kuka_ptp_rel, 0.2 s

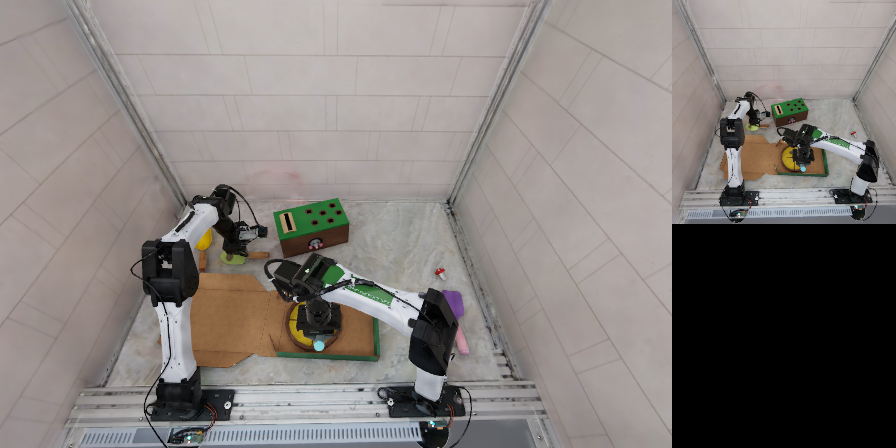R joints 60 103 93 -87 -11 60, 124 -28 156, -22 0 -98, 1 100 -1, 23. L joints -2 130 112 -65 14 85, 470 244 63, 10 -25 -96, 99 3 10, 55. Camera -122 -58 893, 64 -2 -77, -2 -100 1

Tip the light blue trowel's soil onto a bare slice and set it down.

R: PTP_REL {A1 -3.83, A2 -4.10, A3 -4.33, A4 2.83, A5 4.84, A6 -4.37}
R: GRIP(0.0)
L: GRIP(56.4)
